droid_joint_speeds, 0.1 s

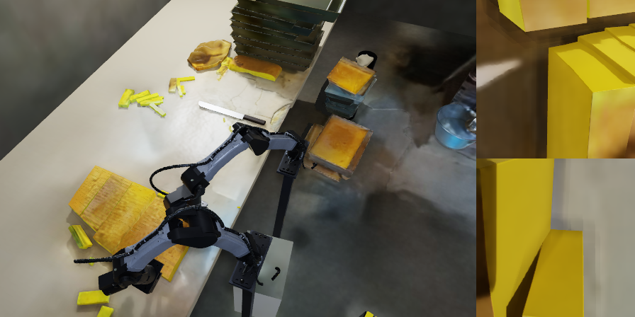R joints 60 144 124 -61 -5 65, 250 206 19, 0 17 -99, -9 -98 -17, 10. L joints 40 120 81 -66 14 47, 272 428 27, -3 -33 -94, -8 -94 33, 0. Camera -130 682 1187, 24 -56 -79, -92 -39 0

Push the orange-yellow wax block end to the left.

[0.00, 0.01, 0.01, -0.02, 0.00, 0.00, 0.89, 0.00, 0.00, 0.00, 0.00, 0.00, 0.00, 1.00]
